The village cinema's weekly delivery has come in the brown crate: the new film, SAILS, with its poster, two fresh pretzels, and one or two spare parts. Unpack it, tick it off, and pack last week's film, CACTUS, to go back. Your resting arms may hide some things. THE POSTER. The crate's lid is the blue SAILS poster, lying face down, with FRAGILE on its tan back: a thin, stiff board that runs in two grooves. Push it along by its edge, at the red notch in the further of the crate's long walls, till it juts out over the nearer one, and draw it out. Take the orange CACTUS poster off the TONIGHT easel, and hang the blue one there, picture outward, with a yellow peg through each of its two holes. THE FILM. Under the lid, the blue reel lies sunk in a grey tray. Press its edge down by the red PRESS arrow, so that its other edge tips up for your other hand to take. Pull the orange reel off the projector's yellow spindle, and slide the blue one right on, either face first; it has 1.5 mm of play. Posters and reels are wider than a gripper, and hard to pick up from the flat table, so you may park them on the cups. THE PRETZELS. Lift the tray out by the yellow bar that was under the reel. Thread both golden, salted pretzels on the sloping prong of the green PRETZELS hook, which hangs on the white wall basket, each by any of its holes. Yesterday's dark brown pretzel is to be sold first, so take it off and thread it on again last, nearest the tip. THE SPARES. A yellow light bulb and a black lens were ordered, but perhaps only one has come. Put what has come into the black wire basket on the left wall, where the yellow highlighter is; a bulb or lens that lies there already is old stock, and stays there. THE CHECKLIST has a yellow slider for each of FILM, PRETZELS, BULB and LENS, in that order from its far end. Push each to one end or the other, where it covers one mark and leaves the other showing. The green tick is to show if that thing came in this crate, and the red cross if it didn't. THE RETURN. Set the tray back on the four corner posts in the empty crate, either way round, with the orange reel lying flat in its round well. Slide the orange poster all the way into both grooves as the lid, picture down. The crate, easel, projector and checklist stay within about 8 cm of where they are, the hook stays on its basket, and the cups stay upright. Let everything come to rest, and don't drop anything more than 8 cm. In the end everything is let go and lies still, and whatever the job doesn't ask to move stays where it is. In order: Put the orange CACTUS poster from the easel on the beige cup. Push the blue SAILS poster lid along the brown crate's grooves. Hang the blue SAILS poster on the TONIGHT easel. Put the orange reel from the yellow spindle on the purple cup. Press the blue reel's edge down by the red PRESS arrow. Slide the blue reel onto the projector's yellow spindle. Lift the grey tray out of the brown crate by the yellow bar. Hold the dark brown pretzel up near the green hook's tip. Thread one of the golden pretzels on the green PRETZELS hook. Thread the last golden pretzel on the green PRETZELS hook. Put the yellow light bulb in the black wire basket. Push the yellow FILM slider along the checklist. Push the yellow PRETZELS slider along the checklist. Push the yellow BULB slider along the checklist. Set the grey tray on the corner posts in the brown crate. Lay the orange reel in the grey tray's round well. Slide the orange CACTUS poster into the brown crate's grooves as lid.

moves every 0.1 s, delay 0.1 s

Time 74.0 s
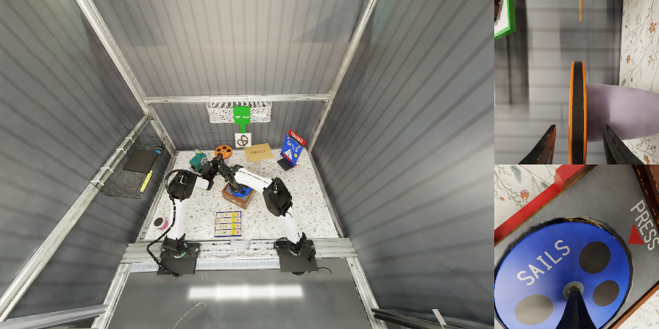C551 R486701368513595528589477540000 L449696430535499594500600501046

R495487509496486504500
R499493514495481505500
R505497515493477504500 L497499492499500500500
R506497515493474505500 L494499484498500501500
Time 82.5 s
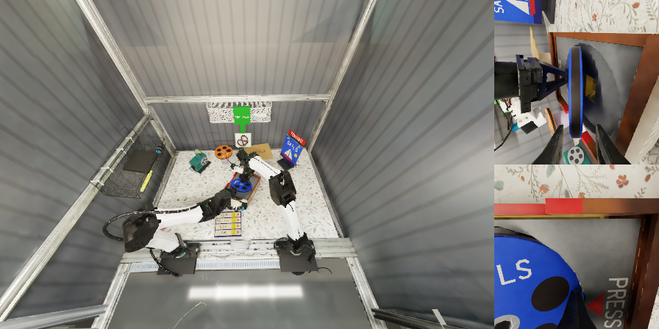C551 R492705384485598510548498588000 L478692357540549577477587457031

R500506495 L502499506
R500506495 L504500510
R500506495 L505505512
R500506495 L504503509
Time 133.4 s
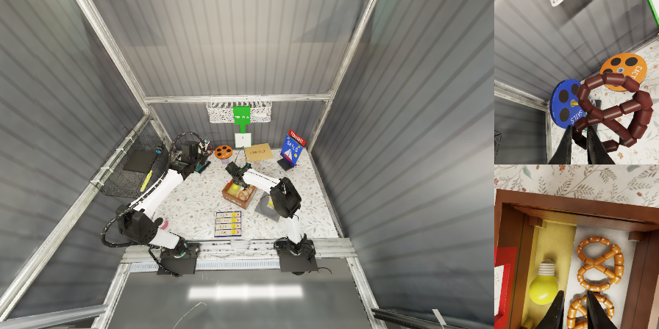C551 R489702376503591542594511468023 L429648399494544590581554479014

R504504504502502496500 L501502501
R503502504502502496500
R503500504503502497500
R503498504503502497500
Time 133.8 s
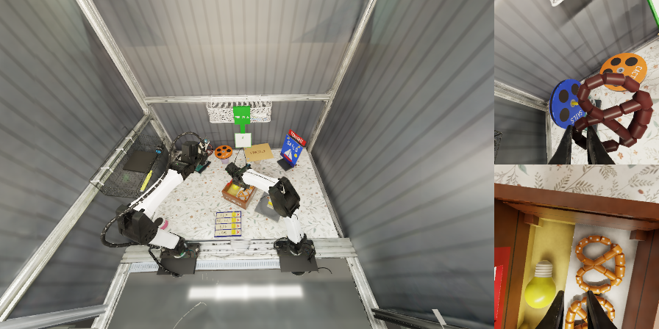C551 R490703376504591541594510468023 L429648399494544590581554479014

R503498504503502497500
R503498504503502497500
R503498504503502497500
R502499502502501498500
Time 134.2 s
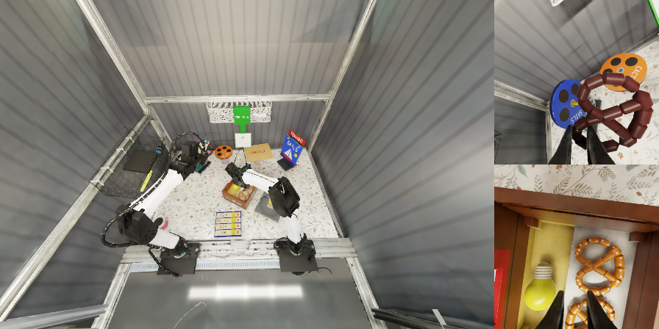C551 R490703377506590543594509467023 L429648399494544590581554479014

R502499501
hold
hold
hold
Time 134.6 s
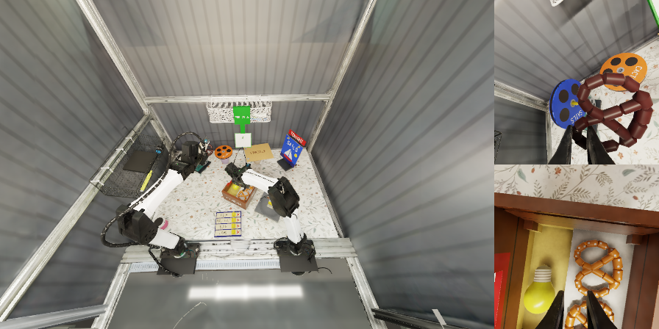C551 R490703377507590544594508467023 L429648399494544589581554479014

hold
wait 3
R500506500499500499500
R500512500498500498500
R500518500497500497500
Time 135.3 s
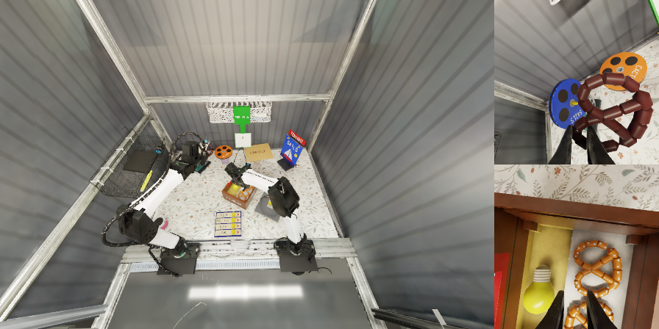C551 R490704377508590543594508467023 L429648400494545589581554479014

R500520499496499497500
R500514500497499498500
R500510500
R499508501499499499500
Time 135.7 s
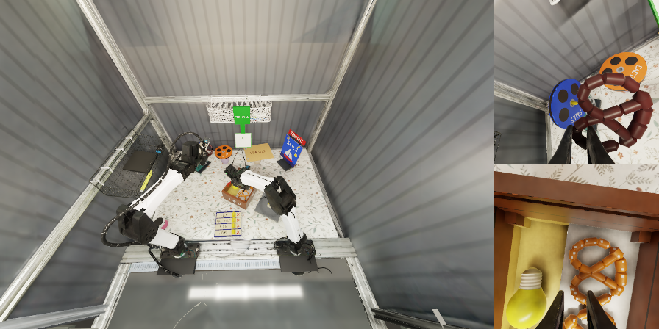C551 R491709376511591540594503466023 L429648400494545589581554479014

R499508501
R499510501498500499500
R499510501
R498507502
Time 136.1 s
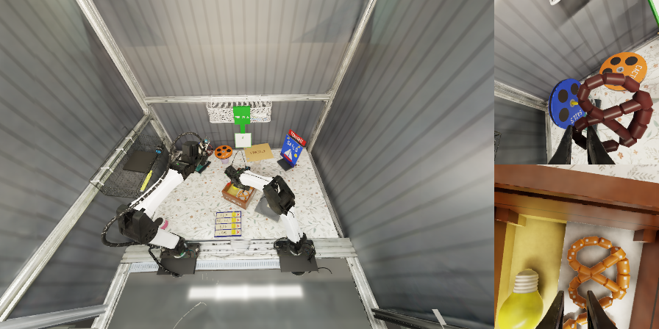C551 R491712376512591539594501466023 L429648400494545589581554479014

R499507501499499499500
R499509501
R499507501
R499505501
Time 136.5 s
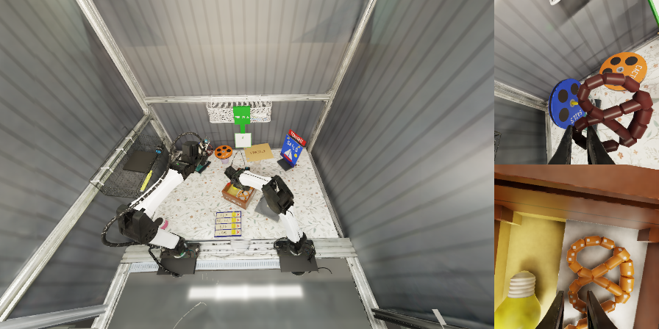C551 R491713376513592538594500466023 L429648400494545589581554479014

R499503501
R499503501
R499503501
R499503501
R499503501
R500503500
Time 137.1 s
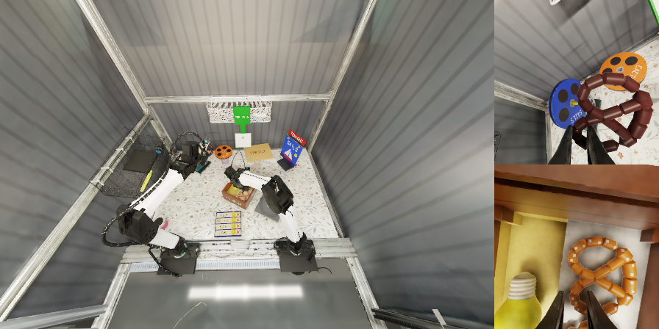C551 R490714377513592538594501466023 L429648400494545589581554479014

R500502500
hold
hold
hold
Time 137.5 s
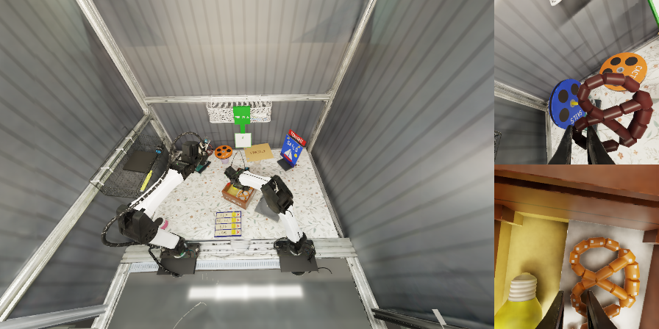C551 R490714377513591538594501467023 L429648400494544589581554479014

R501501499499500499484
R501501499499500500484
R500501499499500500493
R500501499499500500494
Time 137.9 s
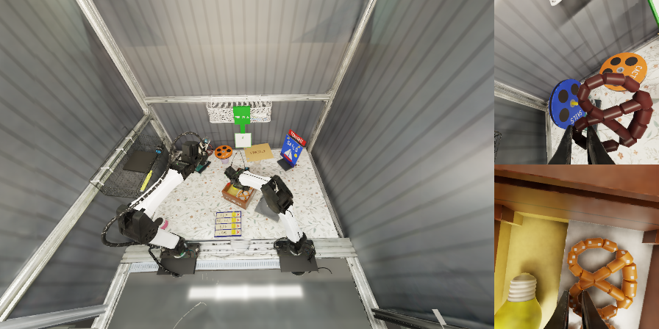C551 R490714377513591538594500467014 L429648400494544589581554479014

R500501499499500500494
R500496499500500501490
R500491499
R500482499502500503490
R500472499504500505490
R500463499505500506490
R500454498507500508490
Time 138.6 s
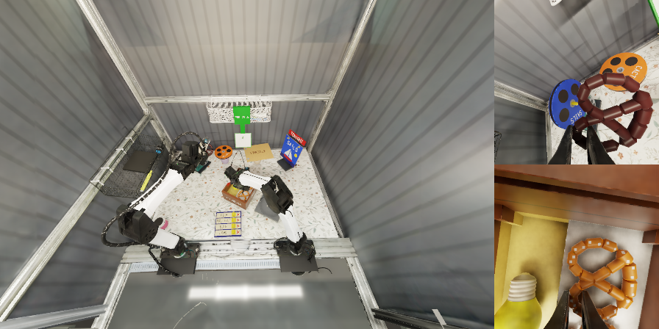C551 R490713377512591539594501467014 L429648400494544589581554479014

R501450499508500509490
R502450499509500508490
R504448503512501507490
R505445507515501506490
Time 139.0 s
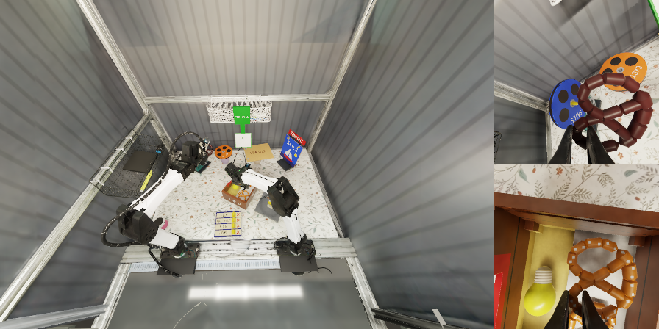C551 R490701377506589545594510467014 L429648400494544589581554479014

R502438517521502503490
R498432527526502502490
R492428534530502501490
R488422539533503501490
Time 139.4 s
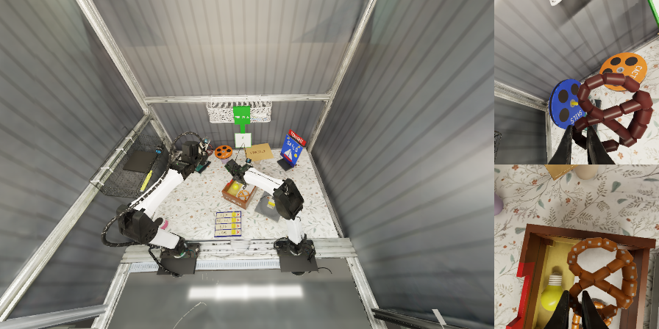C551 R490691381506583556594514469014 L429648400494544589581554479014

R487418541535503501490
R488418541535504501490
R489425538532504501490
R489432535530505501490
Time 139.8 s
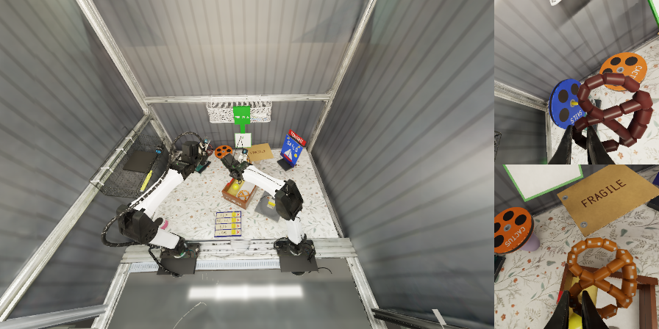C551 R486671393507561579594523474013 L429648400494544589581554479014

R488439533528505501490
R488443532527504500490
R488442535528504501490
R489439538529504501490
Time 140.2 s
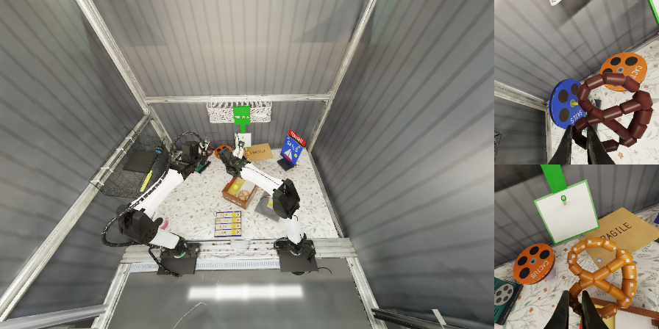C551 R482660403510543590594525478013 L429648400494544589581554479014

R494452536524504503490
R498466530517504504490
R504477524512503504490
R505480520510503505490
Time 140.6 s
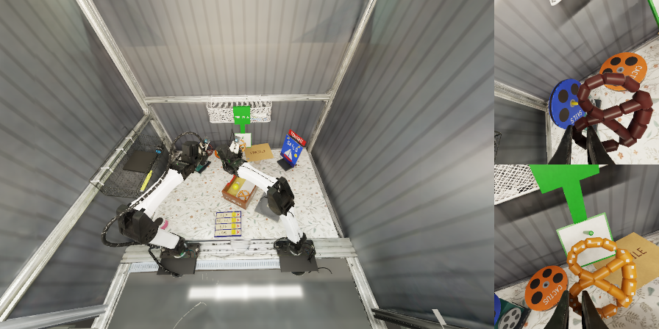C551 R478655412511530595595526481013 L429648400494544589581554479014

R503480513509502505490
R500480511508501506490
R500480510507501506490
R500481511507501506490
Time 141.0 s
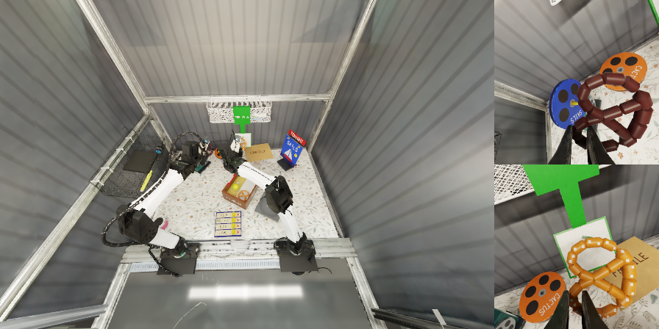C551 R479656415513528595595525480013 L429648400494544589581554479014

R501482511507501506490
R501484511506501506490
R500483510506500506490
R500481508506500506490
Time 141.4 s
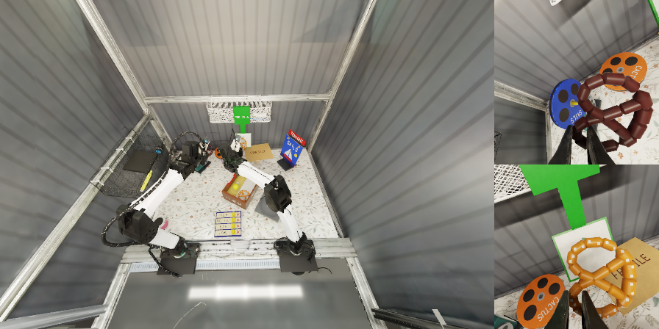C551 R480658418514528595594525479013 L429648400494544589581554479014

R499480505506500506490
R499479504506500506490
R498479504506500506490
R498479503506499506490
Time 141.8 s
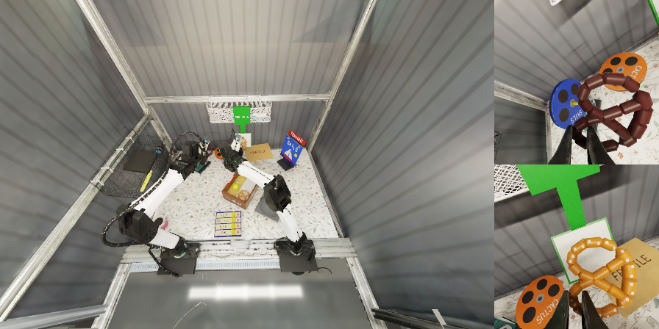C551 R480657418514527595594526479013 L429648400494544589581554479014

R499482503506499505490
R500488502504500504490
R501491500502500502490
R501494499
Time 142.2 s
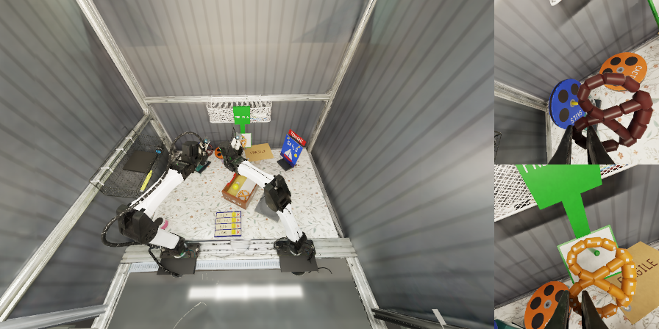C551 R479654419512524596593531481013 L429648400494544589581554479014

R501495499
R501495499
R501495499
R501495499
R501496499
R501497499
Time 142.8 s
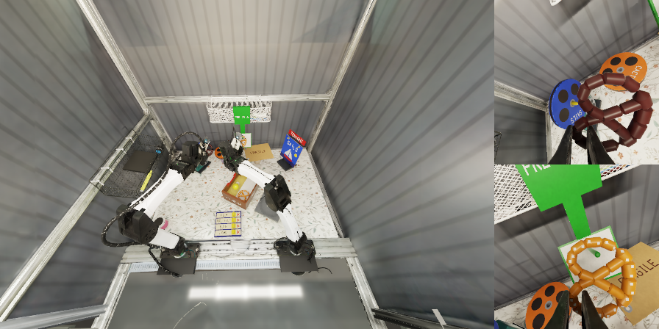C551 R479654420512523596593531481013 L429648400494544589581554479014

R501498499
R501498499
R501498499
R501498499
R501498499
R501498499
R501498499
R501497499
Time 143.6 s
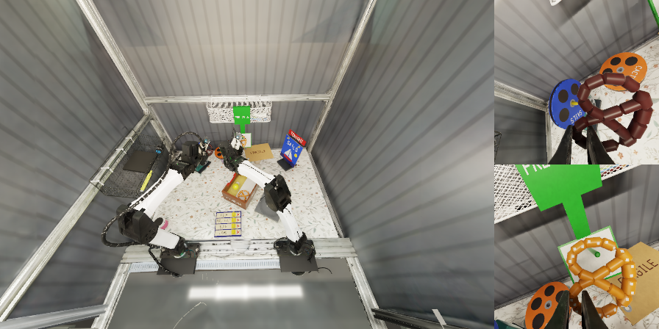C551 R479654419512524596593531481013 L429648400494544589581554479014

R501497499
R504499501
R506502503500501500490
R506505506
R505510508499502499490
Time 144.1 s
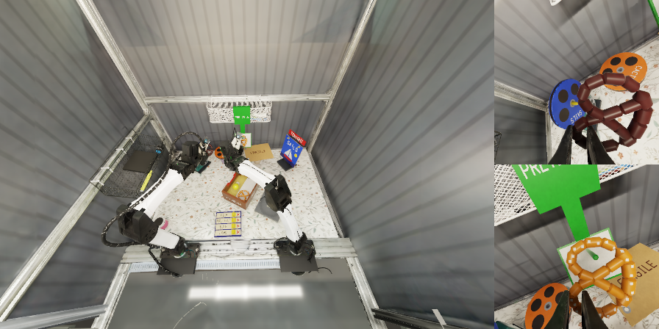C551 R481653420513523596593531480013 L429648400494544589581554479014

R502512509
R498514510
R496519512499501499490
R495526514498502498490
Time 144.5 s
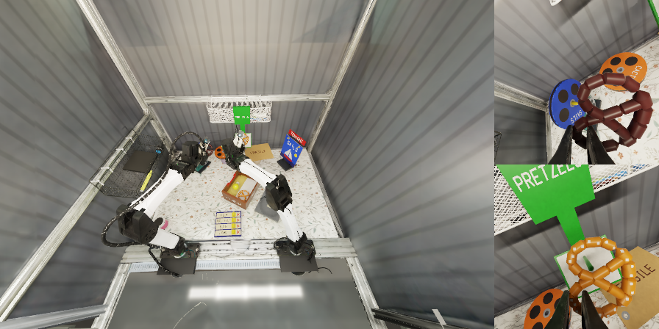C551 R482650422514522597592533479013 L429648400494544589581554479014

R494534517497502497490
R494541519496502496490
R494544520496502496490
R495543520496502497490
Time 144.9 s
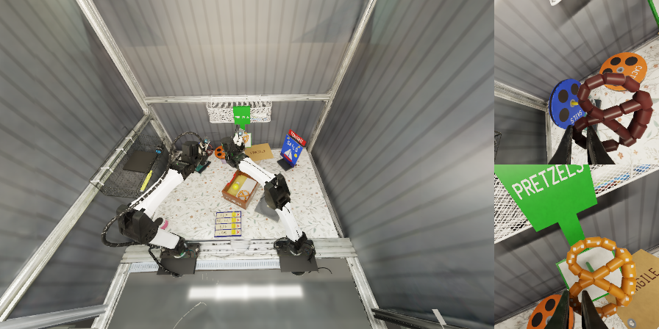C551 R482651426515521597591534478013 L429648400494544589581554479014

R495537516497502497490
R495537516497501497490
R496542517496501497490
R496545519496501496490
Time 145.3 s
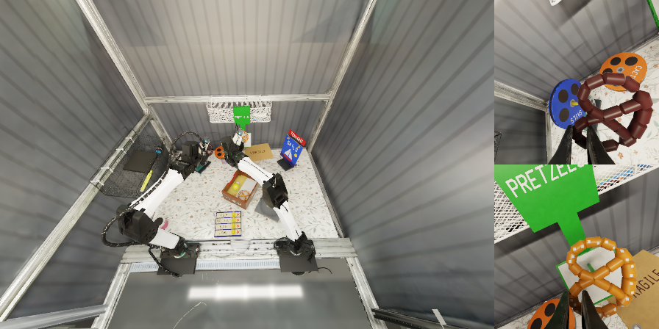C551 R482651428517519597591535477013 L429648400494544589581554479014

R497546518495501496490
R496550518494500496490
R492550515494500496490
R490544512495499496490
